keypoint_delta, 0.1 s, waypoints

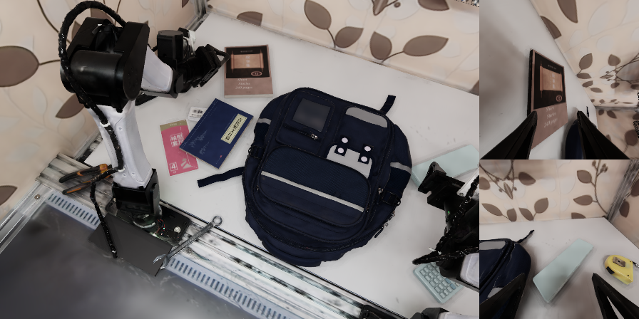R 478 613 304, 37 28 89, 91 8 -40, 93. L -59 621 663, 65 40 65, 57 -82 -6, 57. Camera 706, 0 87 49, 100 0 0

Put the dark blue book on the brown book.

R500500500 L475494478522512474499536468
